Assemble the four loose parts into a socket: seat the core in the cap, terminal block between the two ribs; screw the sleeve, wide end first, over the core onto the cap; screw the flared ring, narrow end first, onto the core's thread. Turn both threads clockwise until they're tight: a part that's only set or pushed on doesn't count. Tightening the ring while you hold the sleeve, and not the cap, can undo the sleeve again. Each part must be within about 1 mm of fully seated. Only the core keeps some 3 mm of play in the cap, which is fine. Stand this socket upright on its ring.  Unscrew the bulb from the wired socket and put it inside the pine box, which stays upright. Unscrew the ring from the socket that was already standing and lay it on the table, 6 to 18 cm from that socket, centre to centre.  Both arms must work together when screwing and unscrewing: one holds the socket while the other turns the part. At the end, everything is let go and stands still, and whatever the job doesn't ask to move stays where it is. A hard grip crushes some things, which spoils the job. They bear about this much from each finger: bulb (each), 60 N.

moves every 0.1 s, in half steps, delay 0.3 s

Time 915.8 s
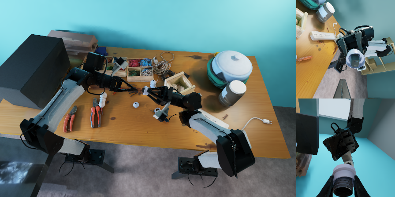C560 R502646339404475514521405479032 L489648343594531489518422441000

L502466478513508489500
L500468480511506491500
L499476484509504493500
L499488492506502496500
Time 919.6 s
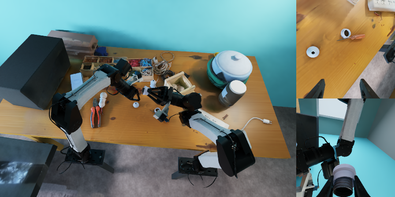C560 R502646339404475514522405479032 L489695358547588495565461435055

L481564534505494542500
L480564530503494540500
L480556528505494538500
L480548528505492536500
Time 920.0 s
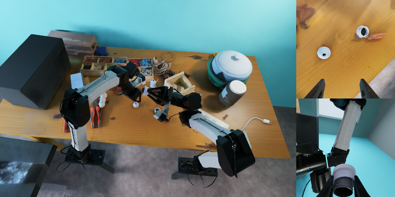C560 R502646339404475514522405479032 L489707362529595496572475435055

L480542522503494532500
L481532518502494526500
L481526514502494524500
L483522511500496522500
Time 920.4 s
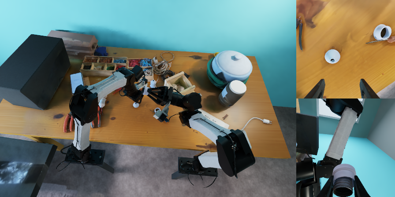C560 R502646339404475514522405479032 L488715366516599499575487436055

L485520511500496520500
L485522509500496520500
L482522505498496520500
L482522505498496520500
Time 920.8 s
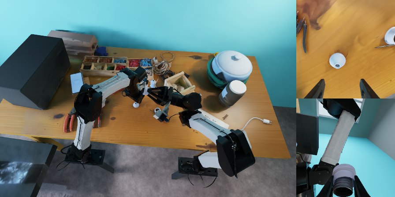C560 R502646339404475514522405479032 L488718368510599500577492436055

L482518505498498518500
L482512502499498514500
L482506500499498512500
L484504499499498512500
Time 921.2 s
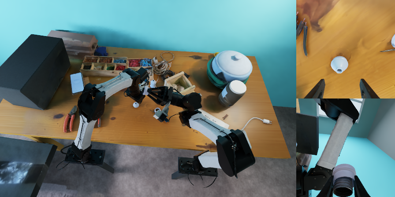C560 R502646339404475514522405479032 L488721369505600501577496437055

L484504499497498510500
L486504497497498510500
L488504499497498508500
L490504499499498506500
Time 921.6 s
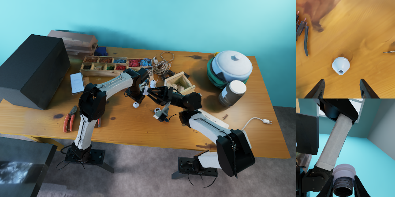C560 R502646339404475514522405479032 L487721369504600501578498437055

L494504499
hold
hold
hold
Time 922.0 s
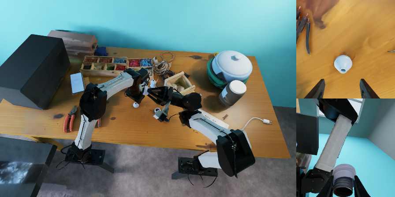C560 R502646339404475514522405479032 L486722369500600500578500438055

L500520498
L502534498
L502546498
L502542498
L504538500
L504530502
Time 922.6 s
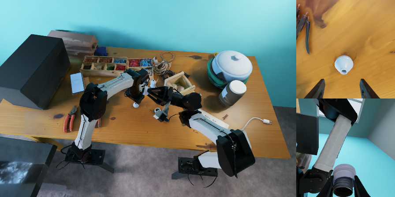C560 R502646339404475514522405479032 L486724368500600500578500438055

L504528502
L504528500
L502530498
L502530496
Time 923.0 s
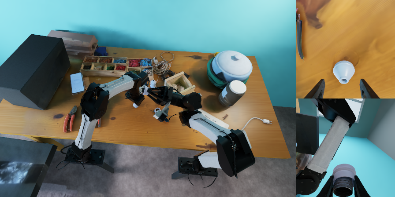C560 R502646339404475514522405479032 L486728369500600500578500438055

L502528496
L502520498
L504514498
L502512498
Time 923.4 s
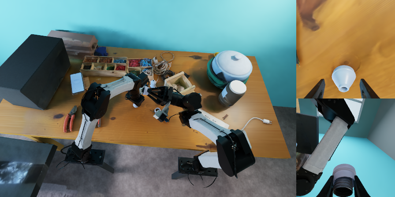C560 R502646339404475514522405479032 L486731368500600500578500438055

L502512496
L500510496
L500510496
L500508496
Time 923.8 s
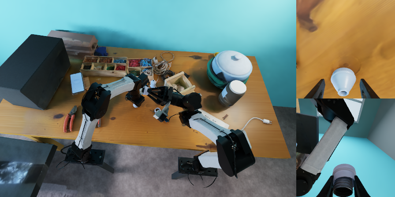C560 R502646339404475514522405479032 L486732369500600500578500438055

L500506498
L500504498
hold
hold
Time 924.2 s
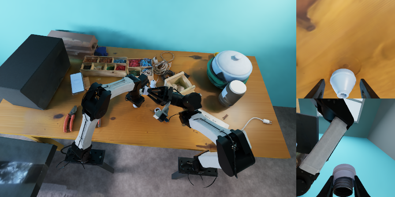C560 R502646339404475514522405479032 L486733368500600500578500438055

hold
hold
L500498500500502500494
L500500500498502500494
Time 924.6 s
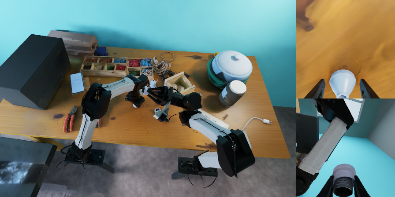C560 R502646339404475514522405479032 L486733368500600500578500438055

L500500500500502500488
L500500500500502500488
L500498500500502500488
L500498500500502500488
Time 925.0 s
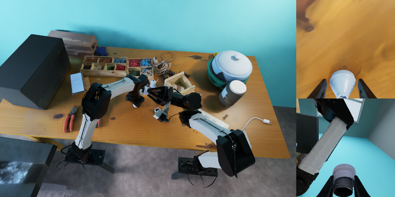C560 R502646339404475514522405479032 L486734368500600500578500438045

L500498500500502500488
L500498500500500500494
L500498500500500500494
L500498500500500500494
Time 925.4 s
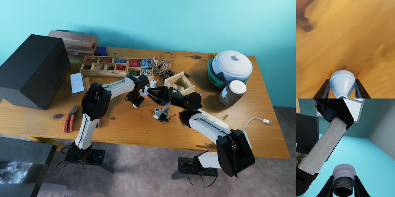C560 R502646339404475514522405479032 L486734368500600500578500438038

L500498500500500500504
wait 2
L500498500500500500514
L500498500500500500508
hold
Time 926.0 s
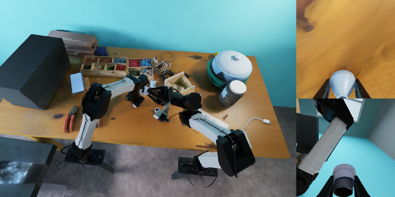C560 R502646339404475514522405479032 L486734368500600500578500437038

hold
hold
hold
hold
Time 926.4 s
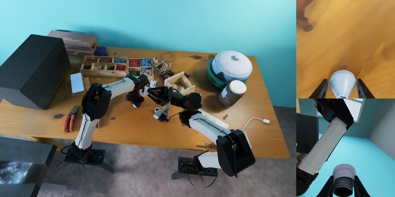C560 R502646339404475514522405479032 L486734368500600500578500437046

hold
L502496502
L502496502
L502496502
L502496502
L502496504
L502498502
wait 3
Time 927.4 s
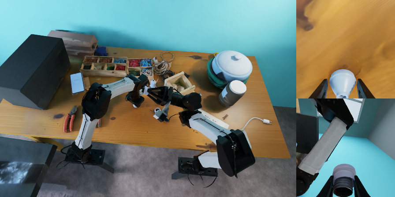C560 R502646339404475514522405479032 L486733368500600500578500437046

L500500500500500500494
L500500500500500500494
L500500500500500500488
L500500500500500500488
L500500500500500500488
